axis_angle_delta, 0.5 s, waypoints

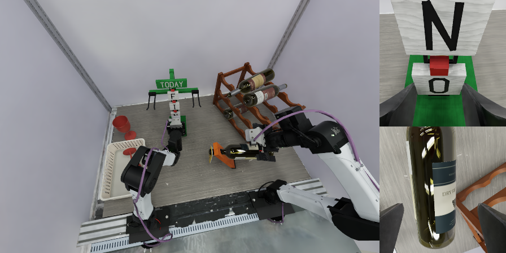R 186 -210 263, 32 47 -82, 95 -18 26, 87. L 461 109 103, 99 -10 -9, -10 -99 0, 49. Camera -27 107 824, 53 -8 -84, -17 -99 -1

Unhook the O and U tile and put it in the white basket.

right position: 0.1 -0.1 -0.1; rotation: -0.42 0.44 0.79 0.7; gripper: 8.8
left position: -0.2 0.0 0.4; rotation: -0.78 0.53 -0.33 0.1; gripper: 4.2
